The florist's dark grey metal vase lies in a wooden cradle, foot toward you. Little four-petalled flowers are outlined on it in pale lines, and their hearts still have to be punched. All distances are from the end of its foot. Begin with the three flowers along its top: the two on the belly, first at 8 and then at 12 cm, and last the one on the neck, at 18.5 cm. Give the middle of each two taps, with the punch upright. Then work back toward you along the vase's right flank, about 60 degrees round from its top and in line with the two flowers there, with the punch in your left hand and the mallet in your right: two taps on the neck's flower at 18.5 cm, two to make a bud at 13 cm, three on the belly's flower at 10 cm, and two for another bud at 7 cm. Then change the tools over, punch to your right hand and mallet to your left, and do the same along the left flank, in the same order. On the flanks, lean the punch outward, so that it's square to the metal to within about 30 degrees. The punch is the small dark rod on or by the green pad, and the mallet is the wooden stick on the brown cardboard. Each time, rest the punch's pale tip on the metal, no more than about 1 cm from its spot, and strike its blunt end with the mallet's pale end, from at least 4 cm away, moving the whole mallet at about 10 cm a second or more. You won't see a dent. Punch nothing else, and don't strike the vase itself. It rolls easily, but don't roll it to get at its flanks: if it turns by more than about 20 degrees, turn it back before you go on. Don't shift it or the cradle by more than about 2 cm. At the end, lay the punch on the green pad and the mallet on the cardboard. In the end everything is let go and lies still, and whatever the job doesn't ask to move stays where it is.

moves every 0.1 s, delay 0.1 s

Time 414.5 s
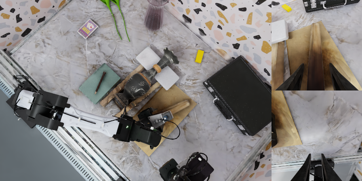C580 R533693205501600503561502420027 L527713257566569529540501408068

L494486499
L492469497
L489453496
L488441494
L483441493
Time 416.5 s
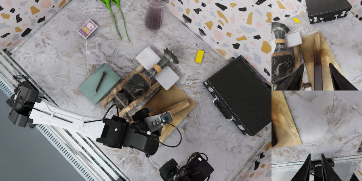C580 R533693205501600503561502420027 L521687255565571529539502408068

L500502499
L500502500
L500502500
L500502499
L500502500
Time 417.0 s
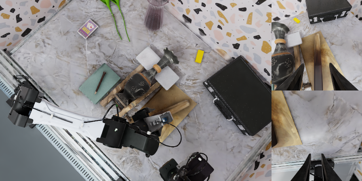C580 R533693205501600503561502420027 L521687255565571529539502408068

L500502500
L500502499
L500502500
hold
L500502500
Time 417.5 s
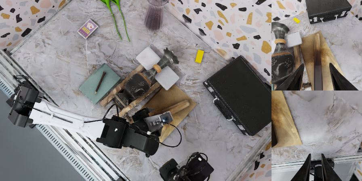C580 R533693205501600503561502420027 L521687255565571529539502408068

L500502500
hold
L500502500
hold
L500502500
done
